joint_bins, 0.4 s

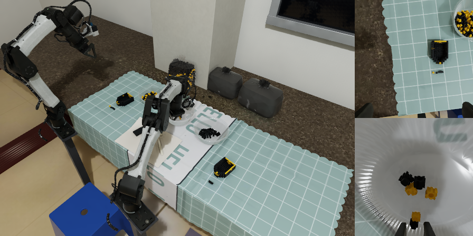R joints 26 154 144 -79 -10 40, 451 -62 20, -5 16 -99, -24 -96 -14, 18. L joints 14 77 98 -84 7 11, 274 356 310, 46 -1 -89, 2 -100 2, 94. Camera -197 -759 921, 51 52 -69, 71 -70 0

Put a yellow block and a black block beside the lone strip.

128 128 130 126 129 125 49 128 128 128 128 128 128 255
